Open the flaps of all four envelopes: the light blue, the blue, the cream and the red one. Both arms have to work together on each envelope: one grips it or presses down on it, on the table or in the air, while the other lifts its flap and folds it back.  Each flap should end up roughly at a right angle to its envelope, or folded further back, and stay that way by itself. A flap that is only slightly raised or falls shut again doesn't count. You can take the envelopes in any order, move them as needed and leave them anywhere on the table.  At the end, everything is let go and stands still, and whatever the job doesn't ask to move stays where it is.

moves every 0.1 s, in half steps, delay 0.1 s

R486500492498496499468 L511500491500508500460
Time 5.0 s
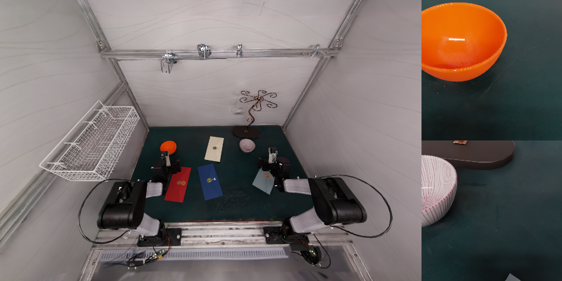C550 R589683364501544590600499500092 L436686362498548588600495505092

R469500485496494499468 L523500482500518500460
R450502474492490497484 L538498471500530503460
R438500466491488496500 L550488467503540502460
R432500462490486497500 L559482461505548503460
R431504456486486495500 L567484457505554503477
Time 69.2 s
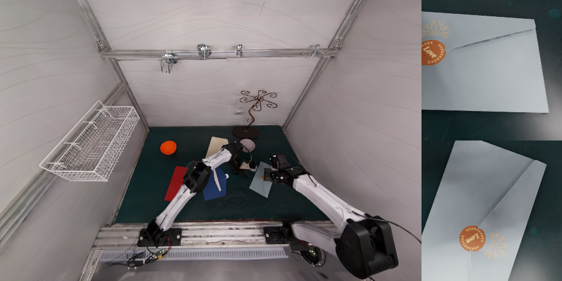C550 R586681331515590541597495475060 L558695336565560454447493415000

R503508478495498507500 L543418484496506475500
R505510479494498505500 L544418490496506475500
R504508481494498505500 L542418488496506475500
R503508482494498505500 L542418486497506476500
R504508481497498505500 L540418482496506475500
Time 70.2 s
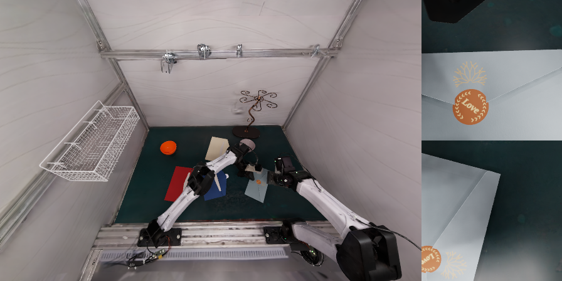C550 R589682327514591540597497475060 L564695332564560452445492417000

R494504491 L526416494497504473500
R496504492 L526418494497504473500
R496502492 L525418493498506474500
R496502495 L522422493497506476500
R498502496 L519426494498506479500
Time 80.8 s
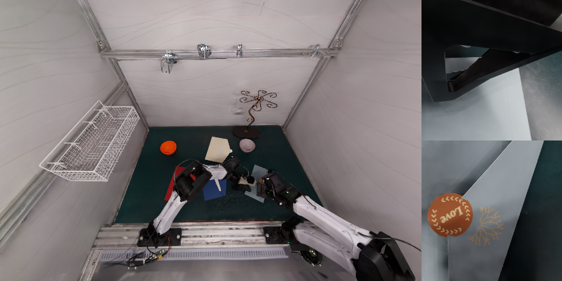C550 R579693317511587549598497483088 L557698316576548456449501414000

L484532498497496515500
L484534498497496515500
L484532498497496515500
R502512494492500497500 L484532498497496515500
R501524491486500495500 L484532498497496515500
R502530487483498493500 L484534498497496515500
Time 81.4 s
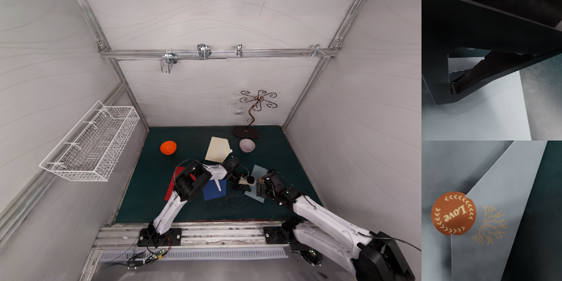C550 R578693316511587547599497483088 L557698316576548456449501414000

R502530487485498494500 L484532498497496515500
R503520490488500496500 L484532498497496515500
R503516492491500496500 L483534500497496515500
R506510495493500495500 L483532500497496515500
R508506496496500495500 L484532498497496515500
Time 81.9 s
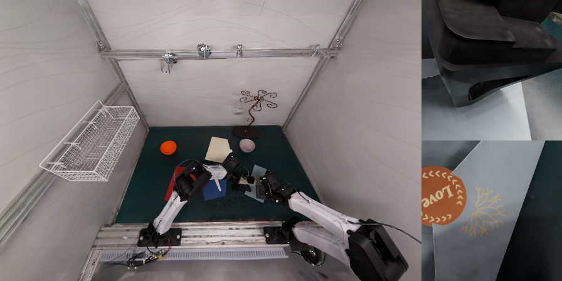C550 R579698314514591540598492484088 L557698316576548456449501414000

R513504495497502490500 L484532498497496515500
R521502495498502486500 L484532498497496515500
R529500494498504482500 L484532498497496515500
R536496494501506478500 L484532498497496515500
R540492496503506478500 L484532498497496515500
R541486497505508479500 L483532500497494515500
R536482498508506481500 L483534500497496515500
R529478501509506487500 L483532500497496515500
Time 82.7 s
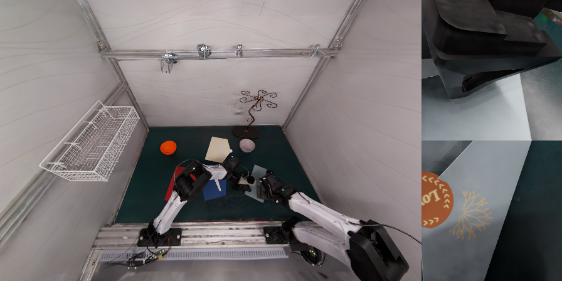C550 R581697315519589542598487483088 L557698316576548456449501414000

R529478501509506487500 L484532498497496515500
R527478500509506487500 L484534498497496515500
R533476499509506484500 L484532498497496515500
R537476497510508483500 L484532498497496515500
R550480499507506483500 L484532498497496515500
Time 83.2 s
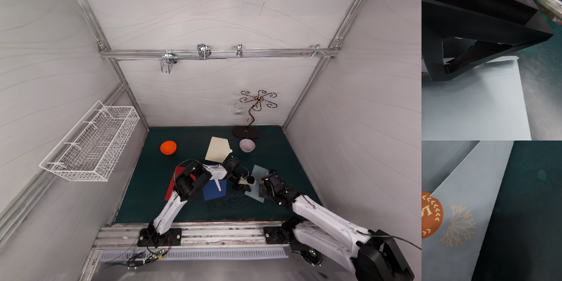C550 R584692316523585548597486479088 L557698316576548456449501414000

R562484499503506485500 L484532498497496515500
R557492492499504487486 L484532498497496515500
R543498484495498489486 L484532498497496515500
R524504480494494491478 L483532500497494515500
R515508479492494494485 L483532500497494515500
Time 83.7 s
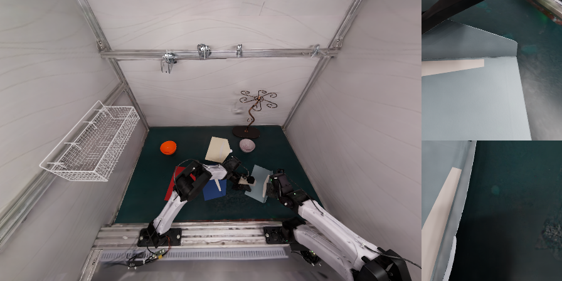C550 R593689316529581550595483473071 L557698316576548456449501414000

R506480485493496495492 L483534500497494515500
R500448490493496495500 L484534498497496515500
R496448495 L484534498497496515500
R497460500 L484532498497496515500
R503488492 L483532500497496515500
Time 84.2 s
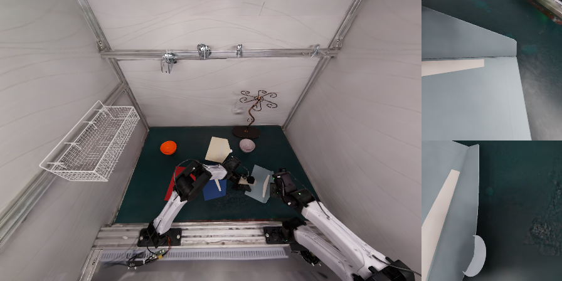C550 R593684315529582550595481476060 L557698316576548456449501414000

R506496492 L483532500497494515500
R505494496 L484532498497496515500
R503492500 L484534498497496515500
R503490502 L484534498497496515500
R502490504 L483532500497494515500
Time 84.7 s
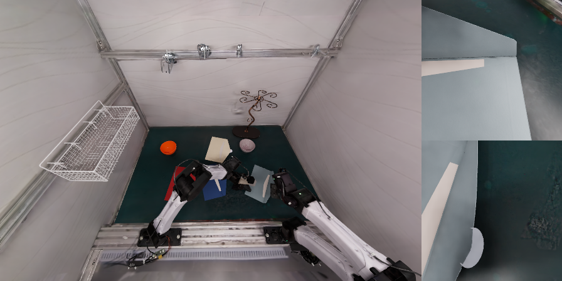C550 R593684313529583548595480477060 L557698316576548456449501414000

R501490506 L484532498497496515500
R500496503 L483532500497496515500
L483532500497496515500
L484532498497496515500
L484532498497496515500
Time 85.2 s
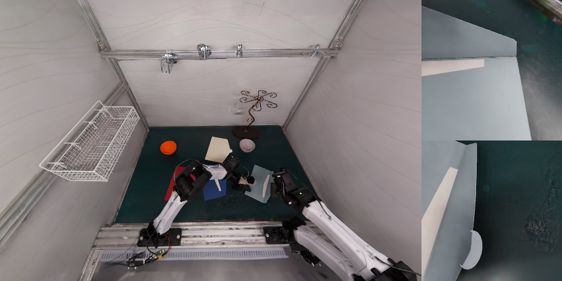C550 R593683314530582548595479476060 L557698316576548456449501414000

L484532498497496515500
R499496509500500503531 L484516498497496515540
R497490518500500503531 L484498498497496515540
R492482531502500501517 L488472506502494514540
R490480539 L497448522512490511540
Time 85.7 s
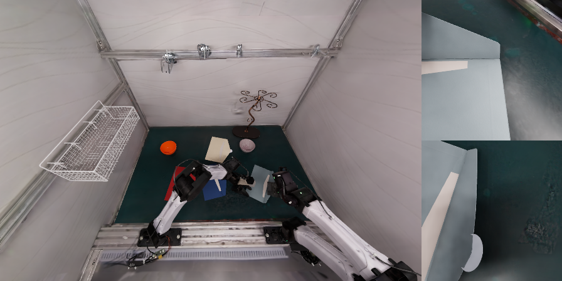C550 R593681315530582549595479476090 L555698313573547450447493415042

R489482544 L489422526514490508540
R490480545 L486398534516490502527
R492482539 L485388536515492496511
R493482534 L475380532511496491500
R494486530 L474376523510500483500
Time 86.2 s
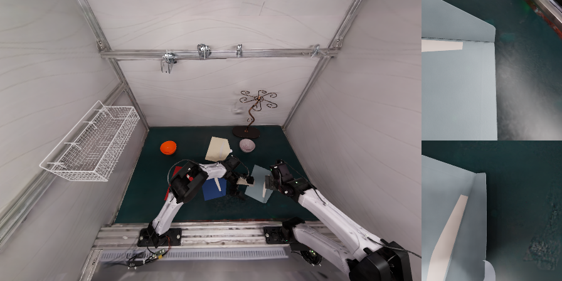C550 R591677323531582548595478476091 L549695315568558455453488413091

R494490525 L474378516509504477500
R497492522 L478386511509504477500
R496496517 L485400504506506477500
R497496515 L490406500506506477500
R497498515 L493408500505506476500
